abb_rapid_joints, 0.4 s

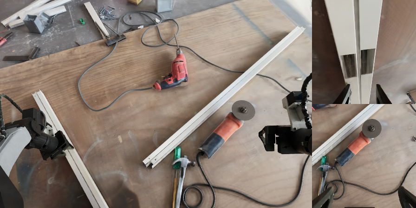R joints -13 76 99 -85 -7 -10, 270 -351 328, 48 1 -88, -1 -100 -1, 93. L joints 15 108 74 -58 16 -20, 331 350 60, 3 -27 -96, 57 -78 24, 38. Camera 78 -15 865, 49 0 -87, -3 -100 -2
T_ROB_R: MoveAbsJ [-12.6,75.9,99.0,-84.8,-6.6,-10.5], vmax, fine, tool0;
T_ROB_R: g_MoveTo 93.2;
T_ROB_L: MoveAbsJ [14.9,108.2,74.0,-57.9,15.9,-20.2], vmax, fine, tool0;
T_ROB_L: g_MoveTo 37.6;

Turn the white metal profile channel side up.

T_ROB_L: MoveAbsJ [14.5,108.2,71.6,-53.2,15.5,-20.8], vmax, fine, tool0;
T_ROB_L: g_MoveTo 48.1;
